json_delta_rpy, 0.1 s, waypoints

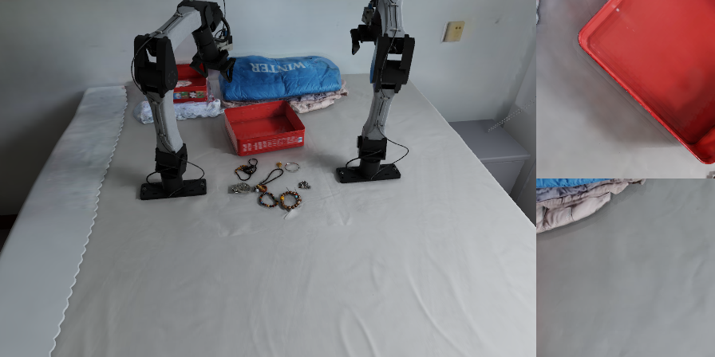R 277 -353 301, 47 2 -88, -1 -100 -2, 92. L 275 147 241, 22 -22 -95, -59 -81 5, 92. Camera -1049 153 856, 78 -10 -62, -13 -99 0

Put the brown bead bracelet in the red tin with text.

{"left": {"position": {"x": -63.3, "y": -101.0, "z": -38.7}, "rotation": {"roll": 3.5, "pitch": 4.1, "yaw": -17.2}}}
